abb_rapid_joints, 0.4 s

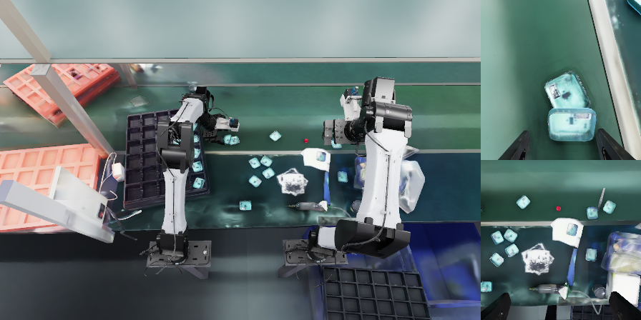R joints -12 78 96 -84 -6 -11, 277 -273 305, 44 1 -90, 0 -100 -1, 95. L joints -7 139 112 -58 31 94, 470 86 29, 2 -52 -86, -97 19 -13, 65. Camera -150 35 929, 49 -2 -87, -1 -100 1
T_ROB_R: MoveAbsJ [-12.5,77.6,96.4,-83.5,-5.5,-11.1], vmax, fine, tool0;
T_ROB_R: g_MoveTo 94.6;
T_ROB_L: MoveAbsJ [-7.0,138.9,112.3,-58.3,30.8,94.3], vmax, fine, tool0;
T_ROB_L: g_MoveTo 65.0;

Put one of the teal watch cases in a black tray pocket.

T_ROB_L: MoveAbsJ [-7.7,139.2,111.3,-58.3,30.5,93.6], vmax, fine, tool0;
T_ROB_L: g_MoveTo 64.6;
